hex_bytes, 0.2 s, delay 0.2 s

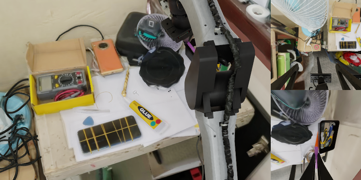R 149 537 596, 25 94 23, 85 -33 40, 7. L -334 399 228, -13 90 42, 95 -1 32, 93. Camera 688, 1 79 61, 100 -1 0

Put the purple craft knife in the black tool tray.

8148DF8ED7897EA864FFF800800800800800800000
